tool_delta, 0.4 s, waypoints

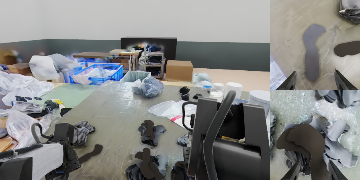R 222 497 440, 2 98 20, 100 0 -8, 48. L -278 502 450, -34 79 50, 82 0 57, 66. Camera 560, 0 37 93, 100 0 0

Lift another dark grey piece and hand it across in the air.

R500500500500500500501 L491499504500496501501
